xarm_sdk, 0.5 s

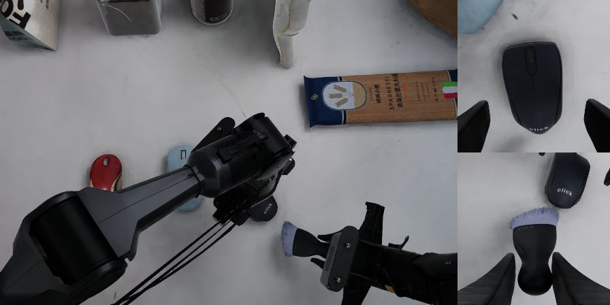R 165 -148 74, 29 57 -76, 95 -27 16, 28. L 256 -40 56, -1 1 -100, 76 -64 -1, 78. Camera 20 -10 987, 31 1 -95, 3 -100 0
right.set_servo_cartesian([164.6, -147.5, 74.2, 168.0, -38.6, 81.7])
right.set_gripper_position(237)
left.set_servo_cartesian([256.2, -39.9, 56.4, -179.4, 0.0, 49.8])
left.set_gripper_position(662)

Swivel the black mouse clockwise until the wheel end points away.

right.set_servo_cartesian([164.8, -147.3, 74.2, 168.0, -38.6, 81.8])
right.set_gripper_position(0)
left.set_servo_cartesian([257.3, -38.8, 22.6, -179.1, -0.4, 55.2])
left.set_gripper_position(651)
